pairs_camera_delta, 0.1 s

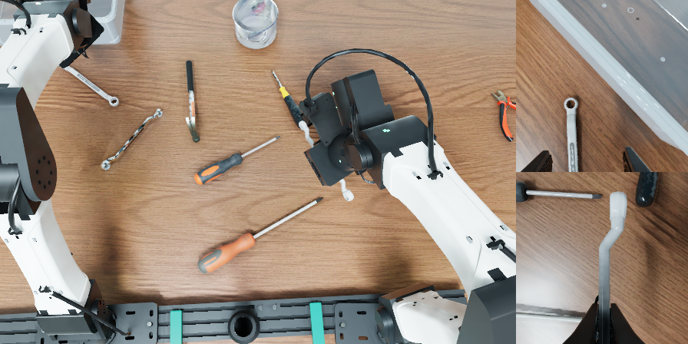R 111 -28 788, -25 3 97, 83 -51 23, 8. L -361 -248 868, -44 -15 88, 64 -74 20, 41. Camera 841, -2 -34 -94

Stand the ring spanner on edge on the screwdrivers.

R: position x=-1 y=-8 z=-1 rotation rx=+1.5 ry=+2.2 rz=-1.4 grip=-8 | L: position x=-15 y=+7 z=+15 rotation rx=-1.4 ry=-3.1 rz=-1.5 grip=+1
